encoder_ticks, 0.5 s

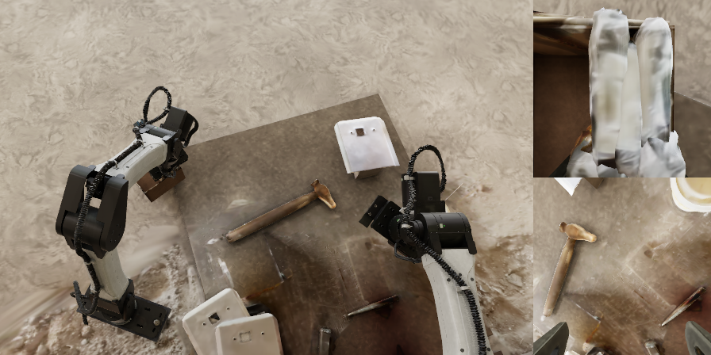R joints 21 93 94 -73 -2 38, 330 -190 228, 27 14 -95, -27 -94 -21, 92. L joints 1 109 71 -43 -20 -57, 374 384 55, 15 35 -93, 86 -50 -4, 55. Camera -4 0 1064, 39 10 -91, 32 -95 4
2283,3111,3116,1223,2026,2481,92,2061,3284,2859,1561,1820,1404,55

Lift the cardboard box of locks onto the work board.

2283,3111,3116,1223,2026,2481,93,1835,3280,2949,1536,1772,1362,51
